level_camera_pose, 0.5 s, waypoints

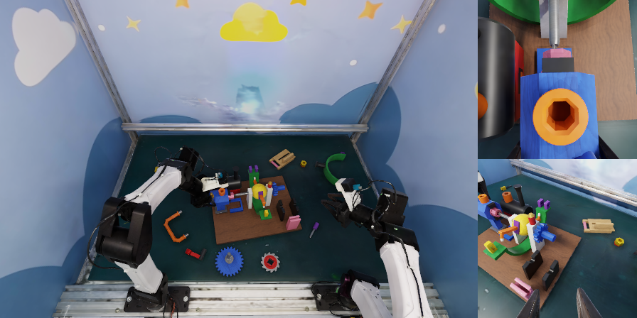R 306 671 386, -60 41 69, 75 0 66, 33. L -90 770 447, 50 86 9, 18 -1 -98, 57. Camera 879, 1 77 64, 100 -2 0
R576668346440541569575500566033 L477692362550586509518499402057

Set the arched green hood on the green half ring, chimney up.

R576668346440541569575499566033 L478693362550586509519500402044
